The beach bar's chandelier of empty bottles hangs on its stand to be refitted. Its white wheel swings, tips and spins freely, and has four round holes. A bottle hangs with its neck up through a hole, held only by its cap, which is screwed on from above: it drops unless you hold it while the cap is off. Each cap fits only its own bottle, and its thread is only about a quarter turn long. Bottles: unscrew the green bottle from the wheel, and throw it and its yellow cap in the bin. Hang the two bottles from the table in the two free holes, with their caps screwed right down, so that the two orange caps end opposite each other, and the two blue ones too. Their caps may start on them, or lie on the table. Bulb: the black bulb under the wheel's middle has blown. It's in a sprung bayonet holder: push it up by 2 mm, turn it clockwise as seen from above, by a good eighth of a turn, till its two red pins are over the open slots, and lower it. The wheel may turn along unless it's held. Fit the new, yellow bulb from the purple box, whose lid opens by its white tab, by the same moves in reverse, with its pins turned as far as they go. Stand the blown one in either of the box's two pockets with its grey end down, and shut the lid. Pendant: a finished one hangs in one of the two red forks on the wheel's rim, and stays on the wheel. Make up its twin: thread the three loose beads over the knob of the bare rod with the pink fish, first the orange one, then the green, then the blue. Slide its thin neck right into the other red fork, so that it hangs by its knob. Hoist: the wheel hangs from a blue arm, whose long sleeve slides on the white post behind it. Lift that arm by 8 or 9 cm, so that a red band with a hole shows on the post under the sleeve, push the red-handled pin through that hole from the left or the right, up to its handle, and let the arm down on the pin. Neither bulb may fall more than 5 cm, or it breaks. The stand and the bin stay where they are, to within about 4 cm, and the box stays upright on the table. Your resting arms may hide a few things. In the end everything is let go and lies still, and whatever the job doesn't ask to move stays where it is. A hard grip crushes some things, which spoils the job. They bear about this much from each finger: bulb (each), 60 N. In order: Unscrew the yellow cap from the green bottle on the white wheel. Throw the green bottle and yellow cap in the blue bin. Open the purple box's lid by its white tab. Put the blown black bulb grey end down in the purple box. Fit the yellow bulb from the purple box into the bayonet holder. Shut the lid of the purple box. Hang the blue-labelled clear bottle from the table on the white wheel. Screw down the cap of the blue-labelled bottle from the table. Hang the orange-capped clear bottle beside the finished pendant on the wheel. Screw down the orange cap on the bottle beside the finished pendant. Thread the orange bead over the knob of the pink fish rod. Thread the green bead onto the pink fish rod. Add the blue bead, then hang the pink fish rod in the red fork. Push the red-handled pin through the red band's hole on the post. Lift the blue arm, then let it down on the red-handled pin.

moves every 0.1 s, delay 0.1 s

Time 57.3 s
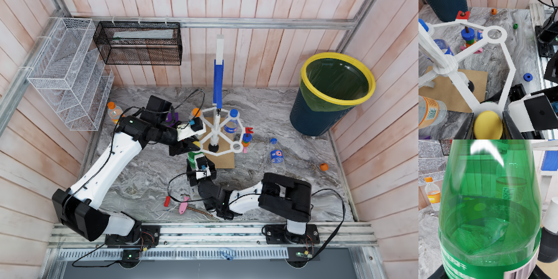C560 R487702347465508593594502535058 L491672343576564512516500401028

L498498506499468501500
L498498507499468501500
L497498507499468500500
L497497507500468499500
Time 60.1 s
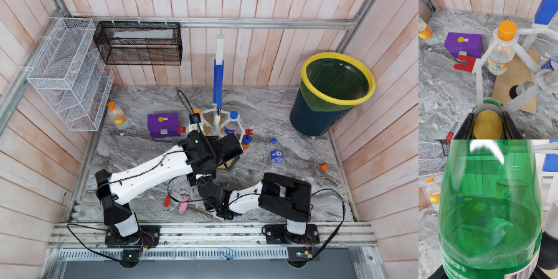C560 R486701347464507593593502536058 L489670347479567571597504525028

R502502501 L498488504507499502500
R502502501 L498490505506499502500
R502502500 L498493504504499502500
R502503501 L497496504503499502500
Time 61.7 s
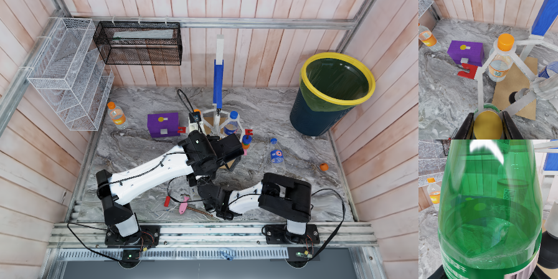C560 R486702347464508593593502536058 L489667348477562575596504527028

hold
R501507500
R500513500
R500518499 L499501494500504499500
R500519499 L498502488500509499500
R500515494 L497500480500515498500
R498510488 L499495475501520495500
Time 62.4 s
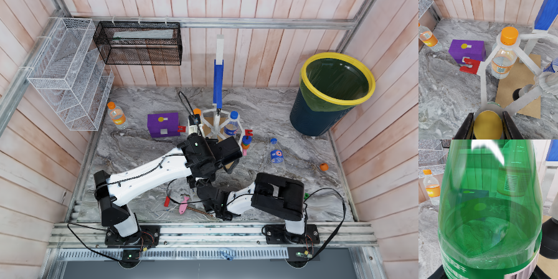C560 R486708347465510593594500535058 L488669346478563575597507523028

R496503476501500502500 L501494472501523493500
R494499467 L503496472500525493500
R495498464501500501500 L506500475499524494500
R498498467501502500500 L509502478499522494500
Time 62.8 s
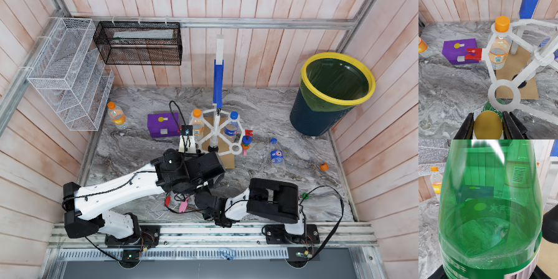C560 R484710339463509593593500537058 L484668336496562578600504502028

R501499479 L511502486499516495500
R503499491501503499500 L512506491499511495500
R503498499 L513511494499508495500
R502498501 L511515495499506496500
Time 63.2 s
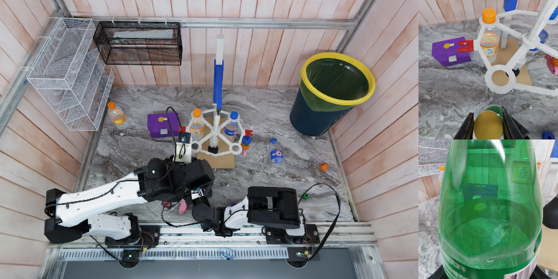C560 R483710332463508593593499537058 L483670332507562578599503488028

R501498501 L511513496499505495500
R500498500 L511506498500503494500
L511504498500503493500
L510504498500503493500
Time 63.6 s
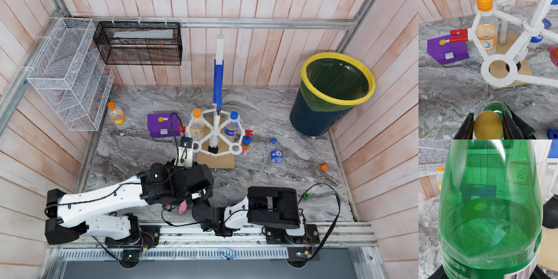C560 R484710332464508593593499536058 L484675331508563577599505486028

L509505498500503494500
L509504498500502494500
R499498500 L509506498499502495500
R499497500 L508508498499502496500
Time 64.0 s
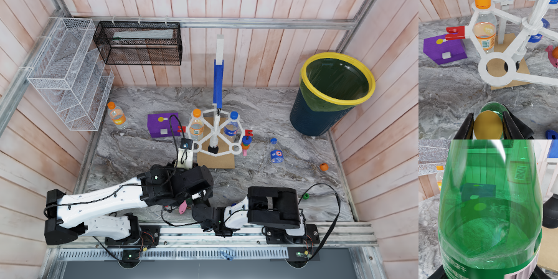C560 R484710332465508593593498536058 L485676331510562578599503485028

R499497500 L506507498499502497500
R499496500 L504505498498502497500
R499496500 L503504498498502498500
R499496500 L503504498498502498500
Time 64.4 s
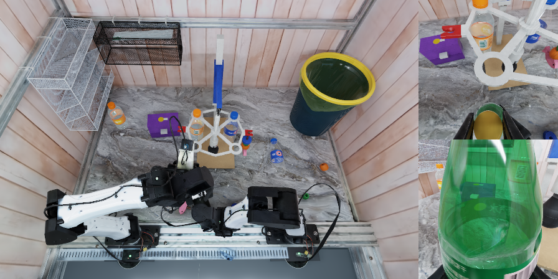C560 R484710332465509593593496536058 L485677331511562578599501485028

R499496500 L504504497498502498500
R499496500 L504504497498502499500
R499496500 L504504497
R499496500 L502504498
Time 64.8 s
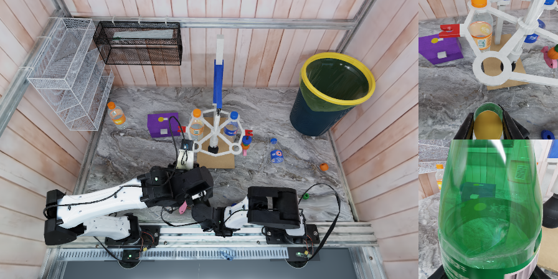C560 R484710332465508593593497536058 L486677331513562577599499484028

R499497500 L500503500
hold
hold
hold
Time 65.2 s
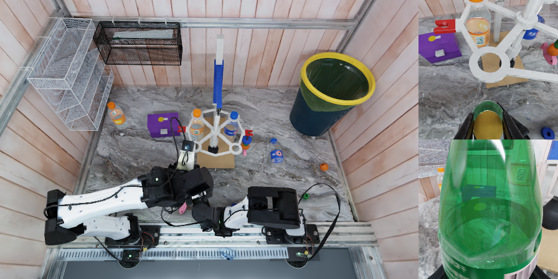C560 R483709332464507593593499536058 L486678330513563577599500483028

hold
L501499500500500499514
L501499500500500499513
L501499500500500499509
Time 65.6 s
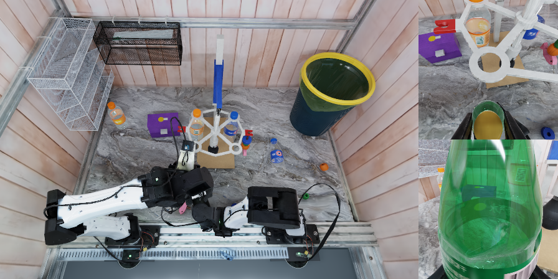C560 R483709332464507593593499536058 L486678330513563577599500483040

hold
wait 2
L500491498
L500483495
L492475496501498497540
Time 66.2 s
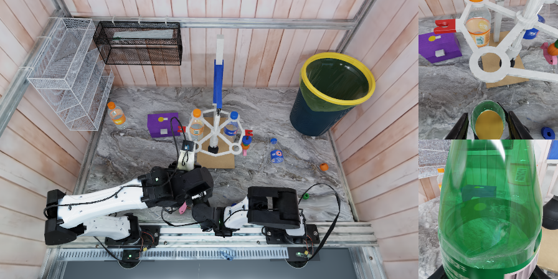C560 R483709332464507593593500536058 L486678330513563576599500483040

L486470498502496493540
L475478504503492490529
L468482508503490488509
L466486512504489486505
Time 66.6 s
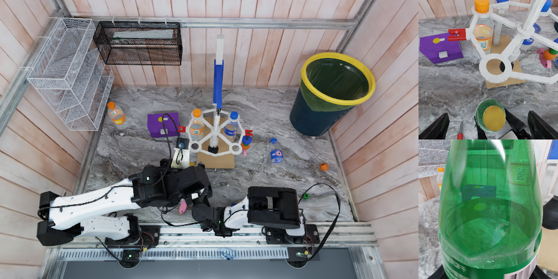C560 R483709332464508593593499536058 L483672329515562577599495485086

L468493513504489487500
R513507499499501495500 L475497512504490486500
R525514498498502490500 L481497512504491485500
R537521498497504485500 L486496511503492485500
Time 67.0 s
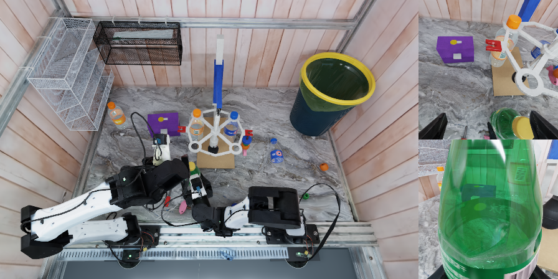C560 R485710332465509593593497536058 L471670333512557581599484497088

R542525498496505482500 L490496510503493485500
R542527498496505481500 L494496509503494486500
R545526500497506481500 L495497508503494487500
R548524501497507482500 L495496509503494487500
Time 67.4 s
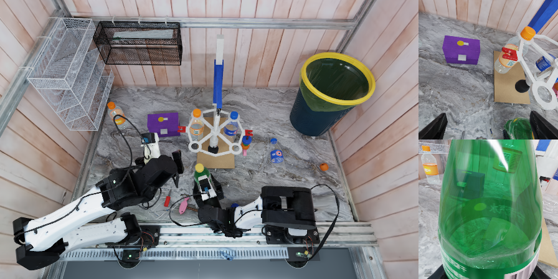C560 R496714331469517594593485533058 L466670336511554583596474504088

R551522502498508482500 L495496509504494486500
R539516502499507486500 L498496507503496488500
R541512505500508487500 L499496507503496488500
R546509507500509487500 L499494509504495488500
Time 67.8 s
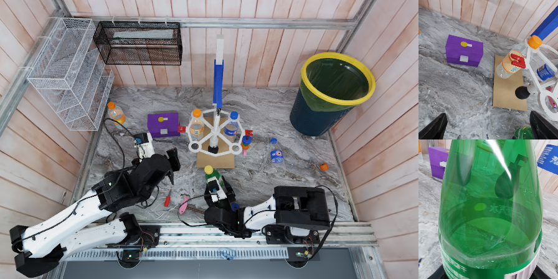C560 R508718331476523594592474530058 L462671337511552585593465509088

R555507509500511486500 L497497510504494487500
R543505508500510489500 L499496508503496489500
R543503509501511490500 L500494509504496488500
R547502510500511490500 L501494510504496487500
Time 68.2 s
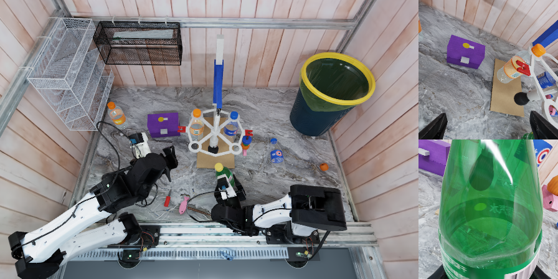C560 R519718333484526595592469524058 L460671339510550586590459513088

R555499512501513490500 L499496511504495486500
R543498509501511491500 L500495508504496488500
R541496509501512492500 L501493509504496488500
R543495511500513493500 L502494510505496487500
